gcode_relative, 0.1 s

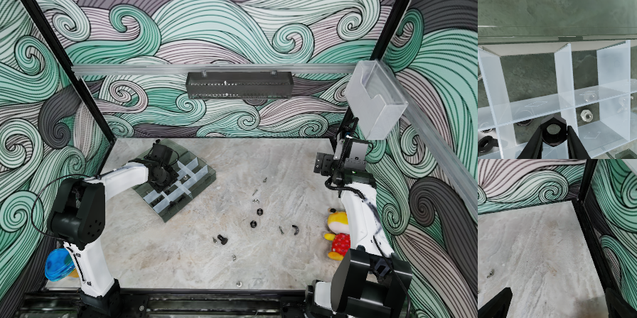R 400 -400 245, 76 -15 -64, -20 -98 0, 92. L 438 213 65, 42 2 -91, 65 -71 28, 24. Camera -109 -85 866, 64 1 -76, 1 -100 -1

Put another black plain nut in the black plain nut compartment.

T2 G91 G1 X-0.1 Y-0.1 Z-1.2 A0.0 B0.0 C0.0 S0.0
